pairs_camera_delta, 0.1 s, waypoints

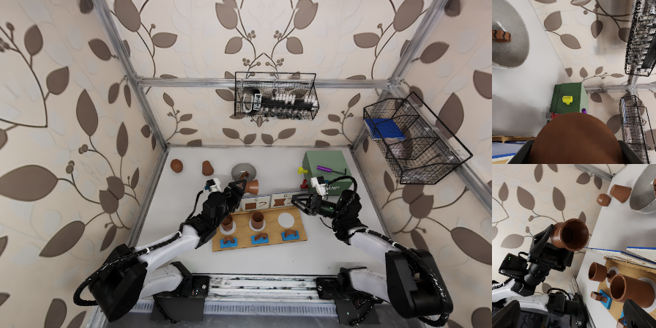R 189 138 779, -93 -24 27, 17 35 92, 86. L -18 92 807, 50 -51 69, 25 -68 -69, 63. Camera 898, -1 -63 -77

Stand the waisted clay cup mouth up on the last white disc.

R: position x=-9 y=-6 z=-8 rotation rx=+1.9 ry=-2.6 rz=-0.4 grip=-1 | L: position x=+29 y=+8 z=-18 rotation rx=+3.7 ry=+9.2 rz=-11.5 grip=-6
